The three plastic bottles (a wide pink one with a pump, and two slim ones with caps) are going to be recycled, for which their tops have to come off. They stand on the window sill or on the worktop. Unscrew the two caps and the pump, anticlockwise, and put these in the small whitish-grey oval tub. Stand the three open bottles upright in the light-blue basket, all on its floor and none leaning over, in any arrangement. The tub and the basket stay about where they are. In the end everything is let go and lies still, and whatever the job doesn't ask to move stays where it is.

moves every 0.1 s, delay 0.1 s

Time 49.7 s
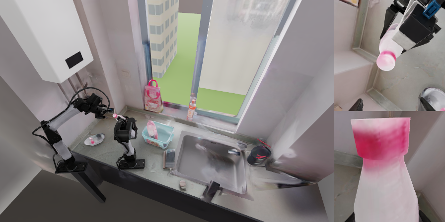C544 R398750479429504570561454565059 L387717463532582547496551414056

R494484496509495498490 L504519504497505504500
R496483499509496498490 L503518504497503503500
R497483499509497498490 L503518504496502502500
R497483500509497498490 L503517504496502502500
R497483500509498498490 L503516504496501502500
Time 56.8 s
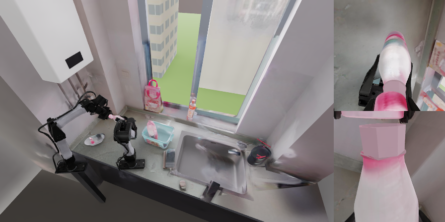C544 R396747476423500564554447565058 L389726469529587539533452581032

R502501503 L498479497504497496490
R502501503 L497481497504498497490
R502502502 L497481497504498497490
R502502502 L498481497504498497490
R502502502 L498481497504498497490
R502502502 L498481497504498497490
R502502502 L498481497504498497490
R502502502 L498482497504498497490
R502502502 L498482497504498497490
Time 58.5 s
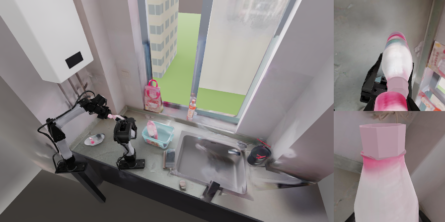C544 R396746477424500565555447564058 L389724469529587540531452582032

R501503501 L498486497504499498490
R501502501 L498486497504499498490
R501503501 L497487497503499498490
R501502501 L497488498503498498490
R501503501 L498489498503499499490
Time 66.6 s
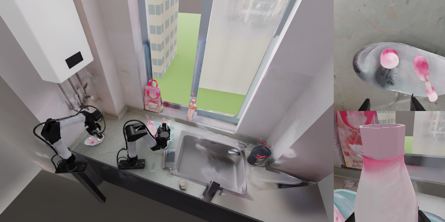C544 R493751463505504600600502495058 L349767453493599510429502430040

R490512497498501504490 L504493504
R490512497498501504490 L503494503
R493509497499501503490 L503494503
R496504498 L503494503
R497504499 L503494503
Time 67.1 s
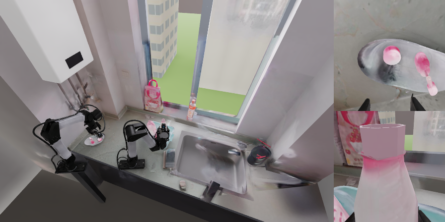C544 R491753462505505600600504495058 L350765454493599511429503430040

R497504499 L503496502
R498504499 L502498501
R498504499
R498504499
R497504499
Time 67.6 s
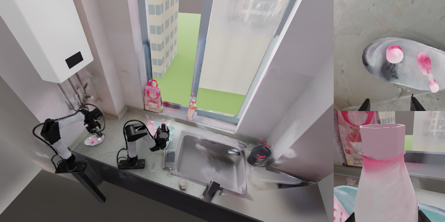C544 R491753462505505600600503494058 L350764454495599511429504430040

R497504499
R498504499
R498504499
R498504499
R498504499
R498504499
R498504500
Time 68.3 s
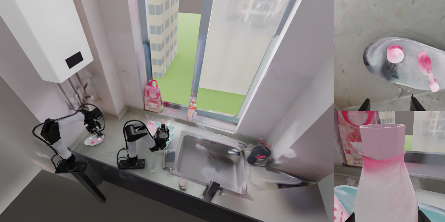C544 R491753462506505600600503494058 L351764454496599511429504430040

R499503500
R499503499
R500503499
R499503499499500503490
R499503500
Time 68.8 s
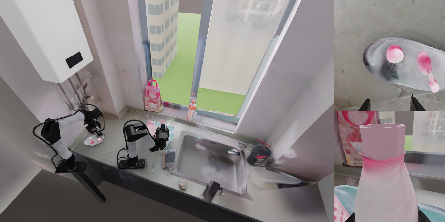C544 R491753462506505600600503494058 L351764454495599510429504430040

R499503500
R499503500
R500502500499500502514
R500501500499500502506
R500500500500500501513
R501496500501500498506
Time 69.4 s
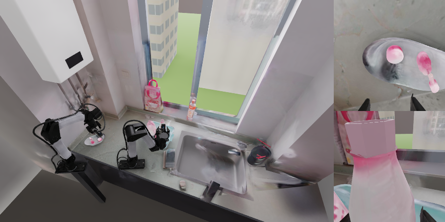C544 R491754462506506600600505494068 L351764454495599510429504430040

R501496500501500498505
R501497500
R502489495
R503481489
R503466482
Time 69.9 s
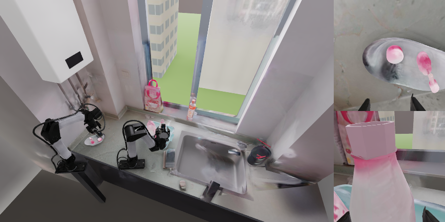C544 R491753461506506600600506494072 L351764454495599510429504430040

R503455478502499496500
R506441479502498493500
R508433482502497491500
R529435499502499490519
R548442514501501492519
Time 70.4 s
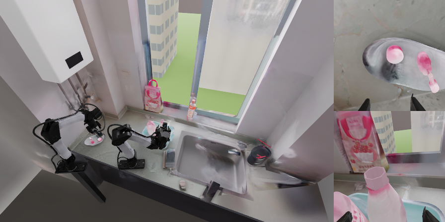C544 R493737453508508599599513491077 L351764454495599510429504430040

R563464529499504498509
R570484538497507503500
R569499548496508504500
R570505551495510504500
R567512554494512502500
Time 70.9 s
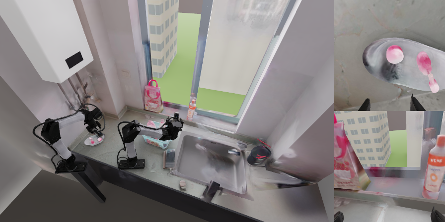C544 R517727465513511599598511486091 L351764454495599510429504430040

R565516555492514500500
R562518553492514499500
R562516551493514497500
R556513544495514496500
R549512539496512497500
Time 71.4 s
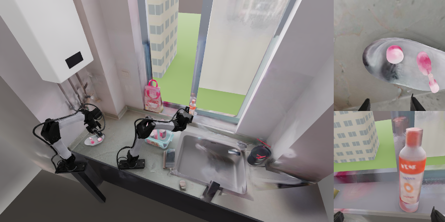C544 R541734487526521594595511472091 L351764454495599510429504430040

R538509532497510498500
R531507527498508498500
R519503518499506499500
R511501512500503499500
R506499508
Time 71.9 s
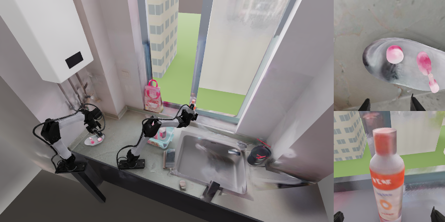C544 R553739496536525590592508461091 L351764454495599510429504430040

R505499508
R504500508
R504500508
R503501508
R504500508
R503501508
R503501508
R503501508
R503501508
R503501508
R503501508
R503501508
R502501507
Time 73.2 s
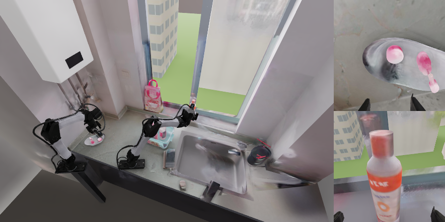C544 R554738496537524590591507460091 L351764454495599510429504430040

R501500505
R500499503
R501498501
hold
hold
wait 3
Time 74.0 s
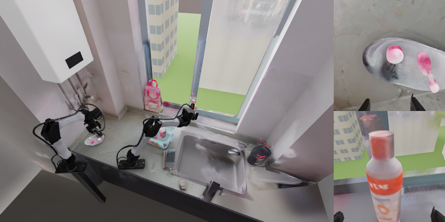C544 R554738497537524590592507461091 L351764454495599510429504430040

hold
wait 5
R501506512504500498500
R503513524508501496500
R504521532510501496500
R504529532509501499500
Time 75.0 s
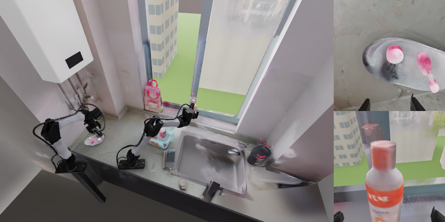C544 R556739503538515591592504462091 L351764454495599510429504430040

R507524526509502499500
R510515521509503499500
R509505514506503500500
R508499510503502501500
R506494505
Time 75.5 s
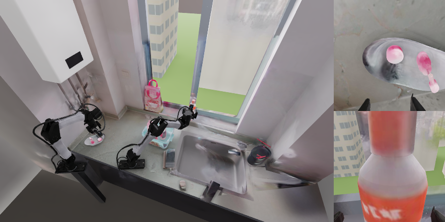C544 R557749514538505592592506462091 L351764454495599510429504430040

R504494503
R502499501
R501503501
R501504500
R501503500
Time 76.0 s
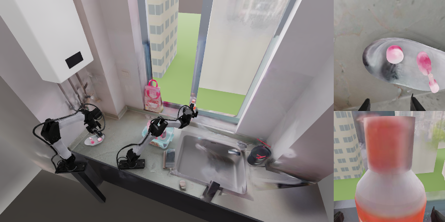C544 R558747515538503592592506461091 L351764454495599510429504430040

R501502500
R501502500
R501501500
hold
hold
hold
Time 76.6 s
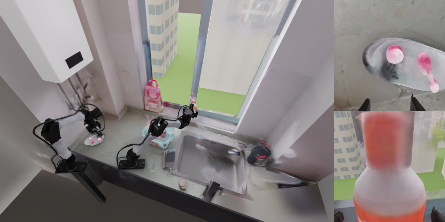C544 R559747515539504592592506461091 L351764454495599510429504430040

R501501500500501500460
R500501500500500500460
R500501500500500500460
R499501500500500500460
R499501500500500500460
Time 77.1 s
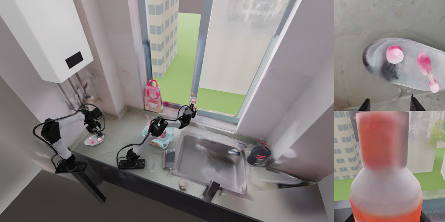C544 R559747515540504592592506460059 L351764454495599510429504430040

R499501500500499500460
R499488500502499497490
R500475500503499494490
R500457500505499493490
R500438500506499491490
R499419499506500491490
R497400498507500490490
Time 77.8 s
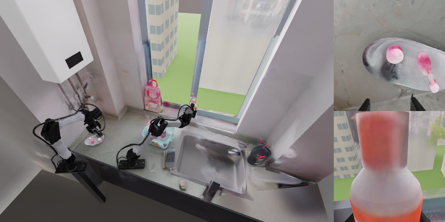C544 R560746515540506592591508460059 L351764454495599510429504430040

R477389498507496486490
R457377498508491482490
R432378498508485478490
R412387497507480476490
R402410493505478477490
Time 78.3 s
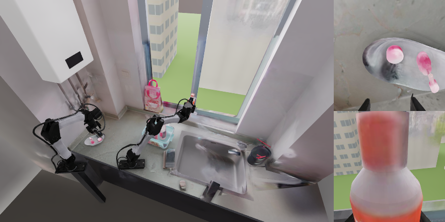C544 R552730517534507594594506465059 L351764454495599510429504430040

R401433489504478478490
R404450484504479479490
R407456481505479480490
R407457479506480480490
R405456477508481479490
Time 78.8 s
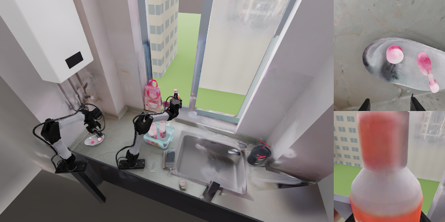C544 R517720515510505599599493491059 L351764454495599510429504430040

R404457476509481479490
R405462474509481480490
R408468472510482482490
R410473471510483482490
R412477469511484483490 L508490502501497497515
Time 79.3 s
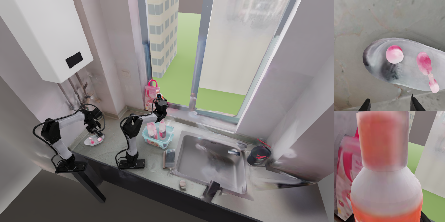C544 R482717510487502599597480514059 L351764454495599510429504430040

R413479467512485484490 L517480505503495494515
R415484465513484485490 L532465508505491489507
R418491464513484485490 L543457508506487486500
R422502464511484486490 L552449509507485483500
R425511463510484488490 L554444510508483482500
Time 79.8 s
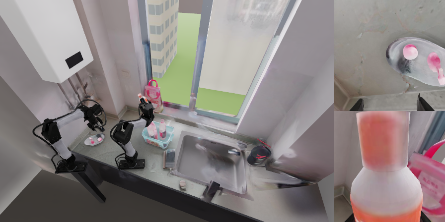C544 R448719500465498594589467532059 L359752458503599517437515424054

R429519463510483488490 L552440509508481481500
R433524462510482489490 L550438508507480480500
R439528462508482490490 L546440505506481480500
R444529461507482491490 L544443502505482479500
R453525463507484492490 L541455500504483480500
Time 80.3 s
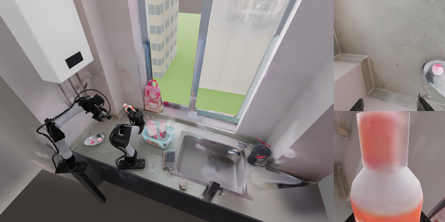C544 R420734488443500582575460552058 L379727463522592532461538416054

R460521466508486493490 L540464501503484481500
R470517471507488494490 L532487503500488486500
R477516475505490495490 L525503507500492491500
R487508482505494496490 L515508505499495495500
R492500487506496497490 L509509499
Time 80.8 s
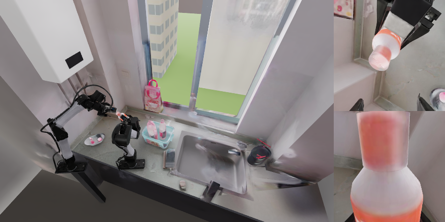C544 R406745479431503572565457563058 L392716466534584541484549414054

R496495490507497497490 L506508497
R497494491506498497490 L506507497
R497495491506498497490 L506507497
R497494491506498497490 L506507497
R497493491507498498490 L506507497
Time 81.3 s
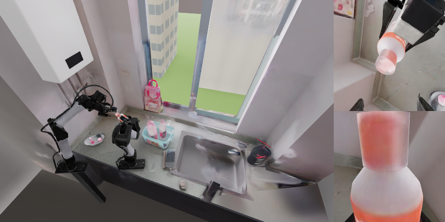C544 R405746478430503571564457564058 L392717466534584541486548413054

R498493491506498498490 L505505497
R498494491506498498490 L503503498
R498494491506498498490 L502501499
R498494491505498498490
R497495491505498498490
R497494491506498498490
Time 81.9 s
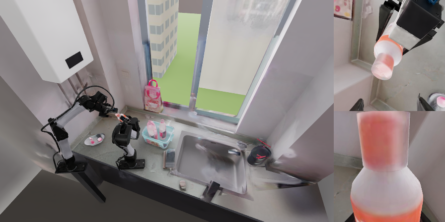C544 R405746478430503571563457564058 L393718465534585540485547413054

R498494491506498498490
R498494491506498498490
R498494491506498498490
R498494491506498498490
R498494491506498498490
R498494491506498498490 L507508508499501501500
R498494493505498498490 L514516515497502501500
R499493495505498498490 L518521519497502501500
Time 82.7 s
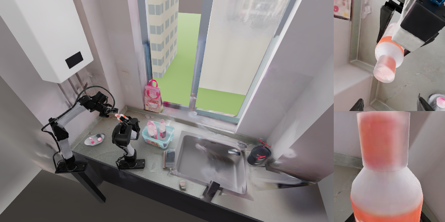C544 R405746477429503571563456564058 L395720466533586539485546412054

R499493497504499499490 L518519519498502500500
R500494498503500499490 L513510514500502498500
R501495498 L510504510501502497500
R501495498 L505500506501502497500
R501496499 L502502504
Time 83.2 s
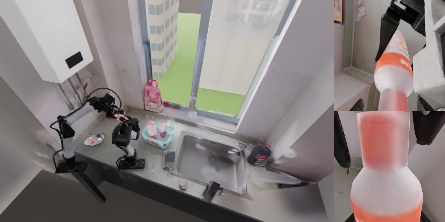C544 R404746476429502570561454564058 L401729472533587536483543411054

R501496499 L500503502
R501496499 L498504501
R501496499 L498503502499502501460
R501496499 L498502502499502501460
R500496498 L498500504501501500467
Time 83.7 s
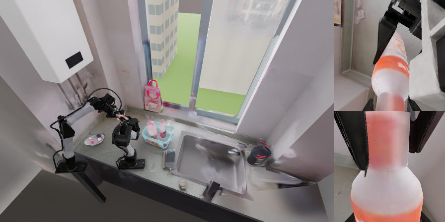C544 R405746476429502571562454563058 L402730471534587534483542411033

R499496497 L498499505502501500469
R499496498 L497499505501501500469
R499496498 L497499505501501500469
R499496497 L497498504494482493490
R499496498 L497498504486464485490
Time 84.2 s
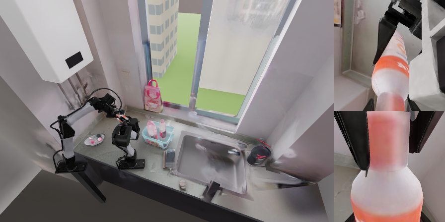C544 R405746476430502571562454563058 L402730471534587535484542411032

R499496498 L496497504480448478490
R499496498 L496496504476439474490
R500495499 L496496503475435473490
R500494500 L497495503474434472490
R501494500 L498494502474434471490
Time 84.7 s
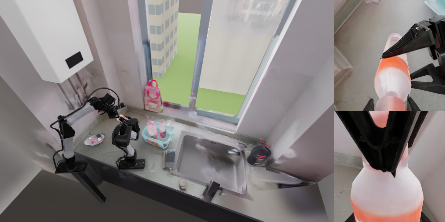C544 R404746475429502570561454564058 L403730472533587536548517414032

R501494501 L498494501473434470490
R501495501 L498495500473434470490
R501495501 L499494500473434470490
R500494501 L499493499472434470490
R500493501503499500490 L499493499472434470490
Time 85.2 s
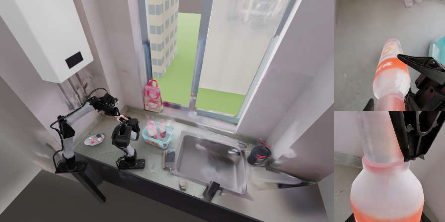C544 R405746475429503571562454564058 L402728474532587537594475478032

R499493501503499500490 L500492499473434469490
R499494501503499499490 L500491498473434469490
R499494500504499499490 L500489498473434469490
R499494500504499498490 L499487497474434469490
R499494500504499498490 L498481496482453477490
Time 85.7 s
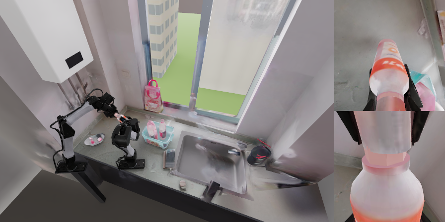C544 R405746476430502571563456564058 L400727475530588536564453561032

R498494500504498498490 L496476494489472484490
R498494499505498498490 L494469493496486490490
R498495500504498498490 L493466492499493493490
R498495500503498499490 L495471495501497494490
R499496501 L496482498501499496490
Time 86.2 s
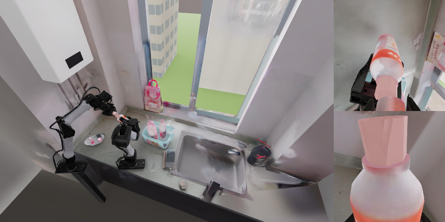C544 R405746475429502570562453563058 L398720472532588535533455583032

R500496502 L496490499
R500496502 L496490499
R500496502 L496490498
R500497502 L496490499
R501497502 L496490499
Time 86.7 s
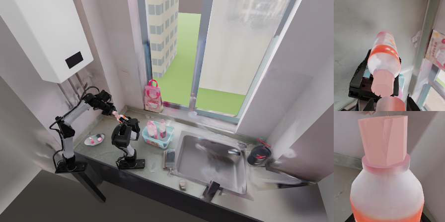C544 R405745475428502570561453564058 L398719472533588535533455583032

R500497502 L496490499
R500497502 L496490499
R501497502 L496490499
R501497502 L497492499
R500497502 L498494499
R501497503 L498495499
R501497503 L498495499
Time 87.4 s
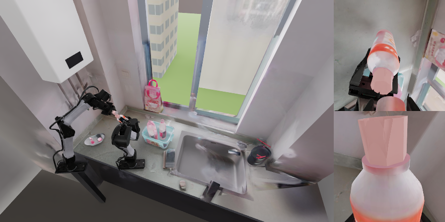C544 R404745475428501569561453564058 L398718472533587535532454583032

R501497503 L498495499
R501497503 L498495499
R501497503 L498496499
R501497503 L498496499
R501498502 L498496499
R501498502 L498496499
R501498502 L498496499
R501498502 L498496499
R501498502 L498496499
R500498502 L498496499
R500498502 L498496499
R501498502 L491493496501504503490
R501498502 L485490492501509507490
R507486504501503501490 L480498493503519512490
R515475505502506503490 L477512497503527517490
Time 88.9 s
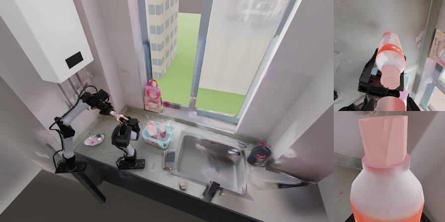C544 R404745475428501569561453564058 L395716468531589533538457582032

R526455505505510505490 L472529497501534522490
R537440506507514507490 L469537494500540524490
R546433502506516509490 L467540491499544523490
R550431497505517510490 L465536488498546521490
R552433489503518511490 L465532487497547519490
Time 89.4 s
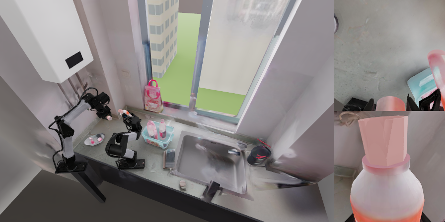C544 R416729476440493579572453551058 L386729465517597519577474558032

R552434483503518511490 L465532487496548518490
R551436475502518510490 L463533486494549517490
R550438470501519510490 L462533486493549517490
R548443463500521511490 L461531488493549517490
R548446459499523512490 L459529490494549518490
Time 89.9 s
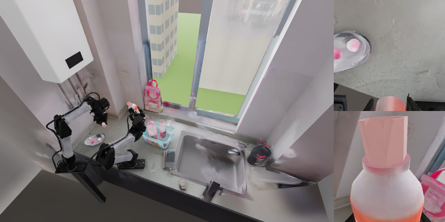C544 R438705467466486593588460526058 L374743459503600503600497508032

R555460462497526516490 L456528493494548518490
R563472467495528519490 L455527496494548519490
R570491475494527523490 L455525498493546518490
R575502479495526524490 L456524500493545517490
R574514484496523524490 L460520501493540514490
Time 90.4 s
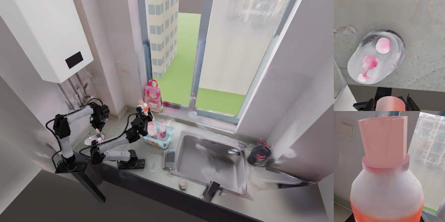C544 R463693453506488599597478491058 L359756453480598494587515453032

R571520484496522522490 L463517500493536513490
R560519486497519518490 L470512500494529510490
R553516486498517514490 L474509500495524509490
R540509488499513509490 L481504501497516506490
R533507489499511508490 L486501502499510504490
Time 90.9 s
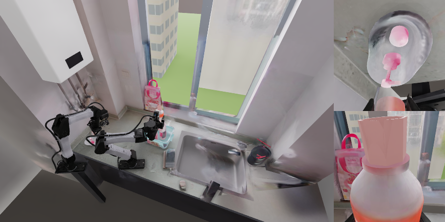C544 R487704449531500595595503469058 L349763451467594494561517423032

R521501493499508505490 L490500502500506503490
R513496495500505503490 L491500501501503502490
R508493496500504501490 L492500501501502502490
R506493497500503500490 L492500501
R506493497501503500490 L492500501
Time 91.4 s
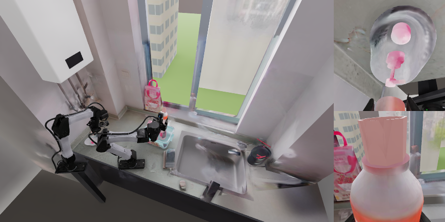C544 R493706447537504593592508463058 L348763452465594495557517419032

R506493497 L492500501
R506494497 L492500501
R506495497 L494500500
R505495497 L496500500
R506495497500503501490 L498501500
